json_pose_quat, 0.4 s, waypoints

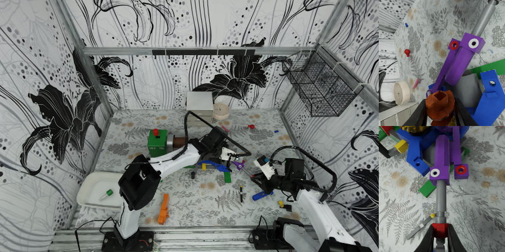R 223 -240 98, 48 55 -69, 63 -76 -16, 19. L 332 -115 147, 37 -59 -72, -74 29 -61, 31. Camera -125 60 884, 64 -1 -77, -1 -100 0
{"right": {"position": [0.223, -0.240, 0.098], "rotation": [0.203, -0.874, -0.284, -0.339], "gripper": 0.019}, "left": {"position": [0.332, -0.115, 0.147], "rotation": [0.012, -0.465, 0.802, -0.374], "gripper": 0.031}}

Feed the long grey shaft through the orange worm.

{"right": {"gripper": 0.004}, "left": {"position": [0.356, -0.124, 0.127], "rotation": [0.110, -0.331, 0.891, -0.290], "gripper": 0.017}}
